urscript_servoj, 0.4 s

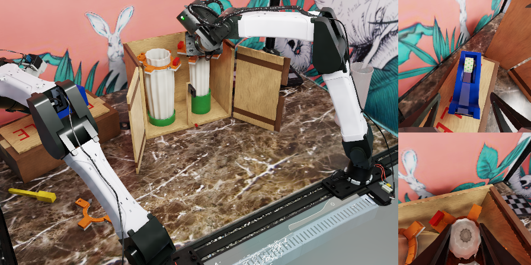R joints 37 117 110 -40 46 40, 494 -97 240, 81 -30 -51, -36 -93 -2, 49. L joints 20 136 132 -62 50 60, 541 359 169, 50 -64 -58, -78 -62 1, 92. Camera -474 480 797, 67 -40 -62, -51 -86 0
servoj([0.6497, 2.0428, 1.9155, -0.6917, 0.8097, 0.6907]) # right
rq_move(126) # right
servoj([0.3498, 2.3695, 2.2995, -1.0874, 0.8731, 1.0542]) # left
rq_move(15) # left

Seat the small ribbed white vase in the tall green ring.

servoj([0.6461, 1.9900, 1.8577, -0.6571, 0.7990, 0.6943]) # right
rq_move(91) # right
rq_move(14) # left
